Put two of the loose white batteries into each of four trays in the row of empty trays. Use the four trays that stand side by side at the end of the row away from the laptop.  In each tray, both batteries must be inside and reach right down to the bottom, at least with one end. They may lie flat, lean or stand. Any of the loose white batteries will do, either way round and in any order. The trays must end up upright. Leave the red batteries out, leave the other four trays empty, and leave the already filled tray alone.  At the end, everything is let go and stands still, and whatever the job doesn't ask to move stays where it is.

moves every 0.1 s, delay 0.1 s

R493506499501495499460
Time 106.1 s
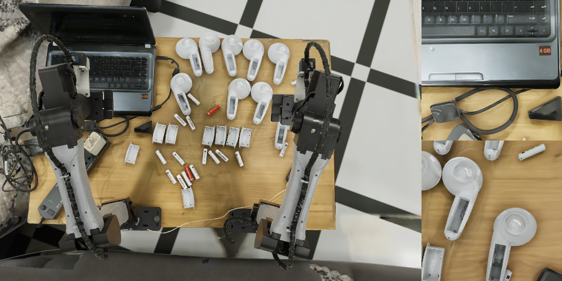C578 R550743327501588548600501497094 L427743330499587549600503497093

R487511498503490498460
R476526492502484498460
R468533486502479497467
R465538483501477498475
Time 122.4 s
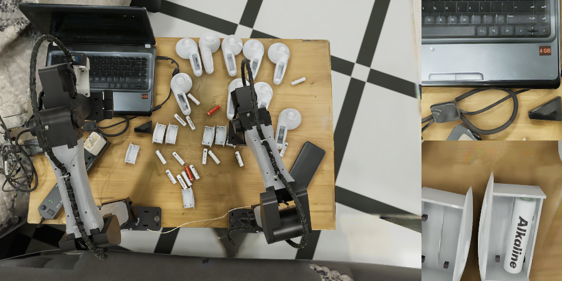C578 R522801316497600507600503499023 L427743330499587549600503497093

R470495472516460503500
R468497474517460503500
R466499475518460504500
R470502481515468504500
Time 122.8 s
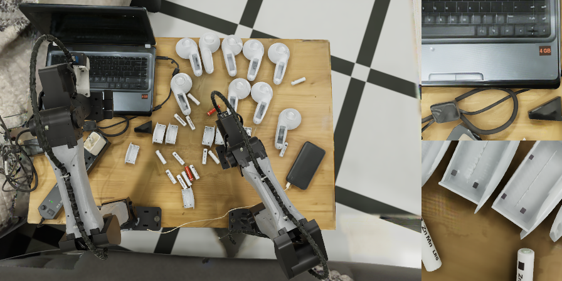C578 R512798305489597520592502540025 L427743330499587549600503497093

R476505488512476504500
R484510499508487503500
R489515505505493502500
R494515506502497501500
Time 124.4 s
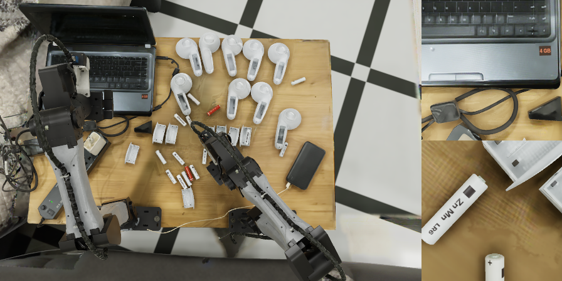C578 R505804301480594526578500562025 L427743330499587549600503497093

hold
R505499494
R510498491
R512498488
R512500488
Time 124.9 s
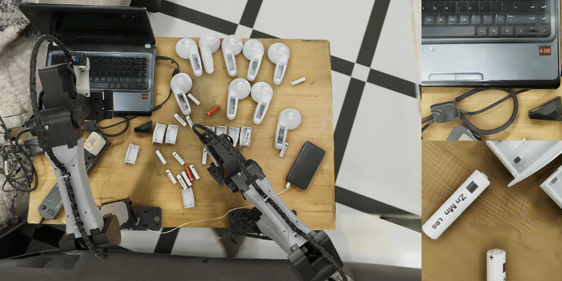C578 R505803300478593528578500563025 L427743330499587549600503497093

R511502488497500499500
R510503488496500499500
R509503488497500499500
R508503489497500499500
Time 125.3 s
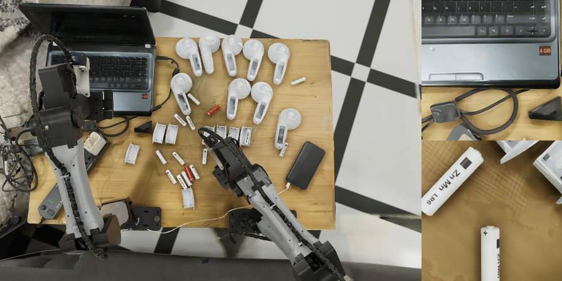C578 R508803297477593528578500563025 L427743330499587549600503497093

R505505491497499498500
R502507494497499498500
R501507496497499498500
R501505497498500498500
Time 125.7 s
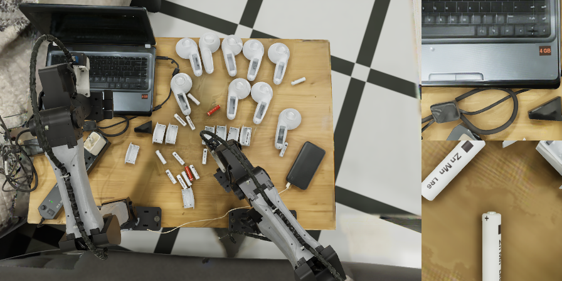C578 R509803296477593527578500563025 L427743330499587549600503497093

R500502499
hold
hold
hold
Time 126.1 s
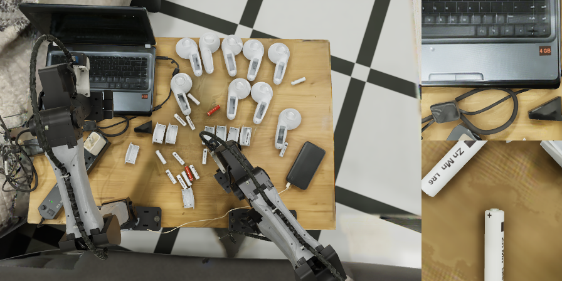C578 R509804295477594527577500564025 L427743330499587549600503497093

hold
hold
hold
hold
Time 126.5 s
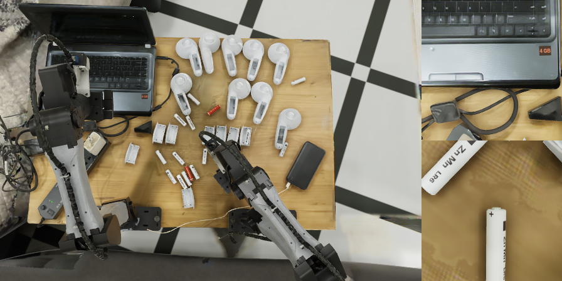C578 R509804295478594526577501564026 L427743330499587549600503497093

hold
R500508502499501499500
R499515503
R499519504499502498500
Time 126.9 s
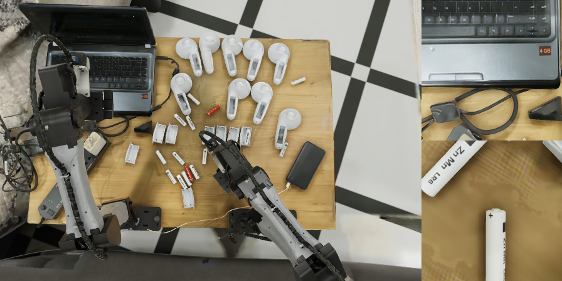C578 R509804295478594526577501563026 L427743330499587549600503497093

R498516505
R497510507
R496507508
R496507506
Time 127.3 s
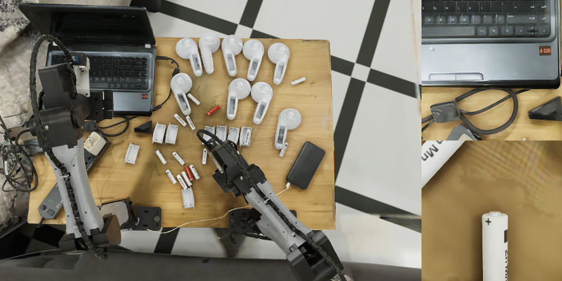C578 R509812295481595523578500562026 L427743330499587549600503497093

R497507505
R497507504
R498504506501500501500
R498502506502500502500
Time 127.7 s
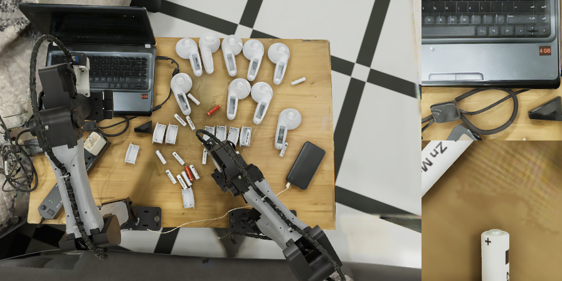C578 R508814296481595524578500562026 L427743330499587549600503497093

R498500505
R499500503
R500499502
hold
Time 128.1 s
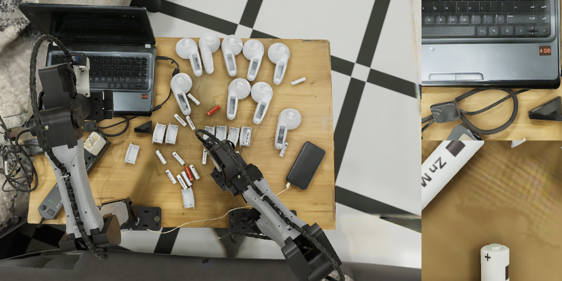C578 R507814297480595525578500562026 L427743330499587549600503497093

hold
hold
hold
hold
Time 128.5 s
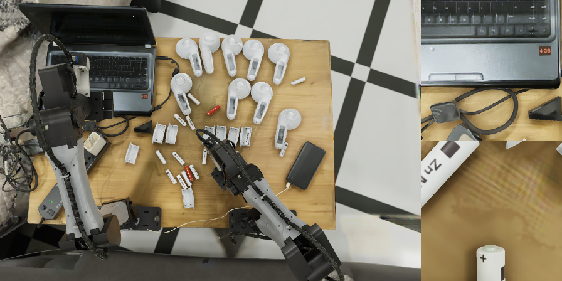C578 R508814298480595526578500562026 L427743330499587549600503497093

hold
hold
hold
R499500499500500501487
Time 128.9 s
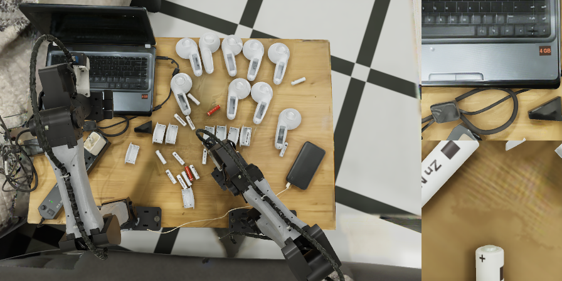C578 R508814298480594526578500562026 L427743330499587549600503497093

R499500499500500500487
R500500500500500500492
hold
hold
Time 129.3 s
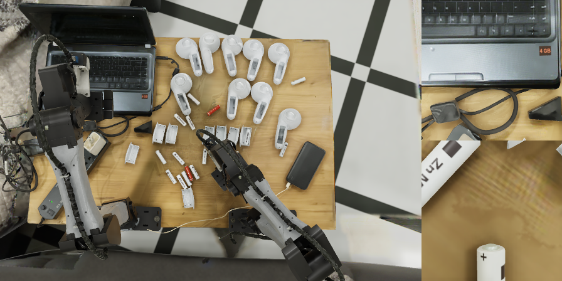C578 R508814298479594526578500562013 L427743330499587549600503497093

hold
R499500500500500500494
R499500500500500500494
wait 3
R501494499499500500505
R502487499
R503478496
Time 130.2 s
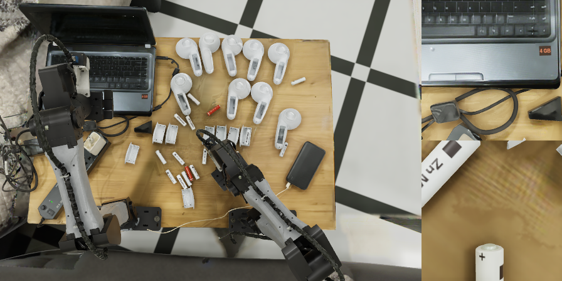C578 R508814297480594526578500562011 L427743330499587549600503497093

R503471495498501500500
R508468499495508498500
R514470502490516497500
R521476509486527496500
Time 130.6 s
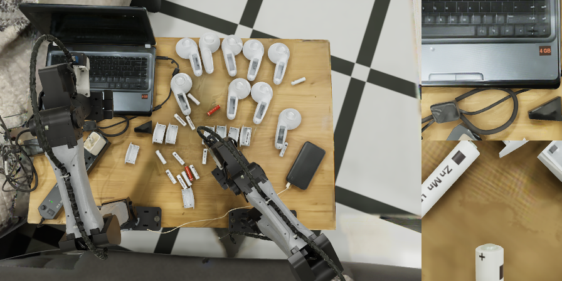C578 R508807298479594526579500561011 L427743330499587549600503497093

R525482514484535496500
R526489516482538496500
R526493516482540495500
R526494519483539495500
